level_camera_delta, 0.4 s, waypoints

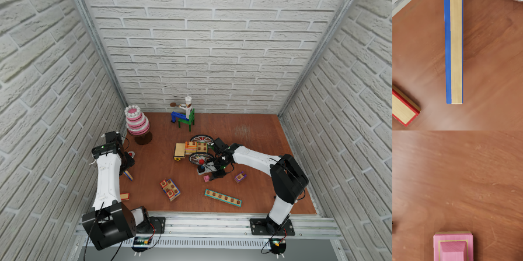R 81 834 350, -45 88 -14, -32 -2 95, 53. L -338 729 334, -20 97 16, 65 1 76, 41. Camera 889, 1 79 62, 100 -1 0

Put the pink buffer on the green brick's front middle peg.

R495531495498500497501 L500500500500500500499
